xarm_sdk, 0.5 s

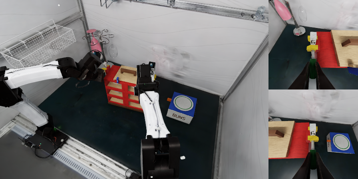R 392 -131 265, 77 11 -63, 16 -99 2, 16. L 348 153 262, 75 10 -65, 16 -99 3, 16. Camera -134 -299 817, 61 30 -73, 44 -90 0
right.set_servo_cartesian([392.2, -130.8, 264.7, 178.5, -51.3, 10.3])
right.set_gripper_position(146)
left.set_servo_cartesian([348.4, 153.3, 262.5, 177.2, -49.4, 11.3])
left.set_gripper_position(144)

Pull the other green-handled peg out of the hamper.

right.set_servo_cartesian([374.3, -131.7, 263.0, 178.9, -50.5, 10.1])
right.set_gripper_position(134)
left.set_servo_cartesian([330.1, 152.4, 259.8, 178.9, -49.6, 9.8])
left.set_gripper_position(125)
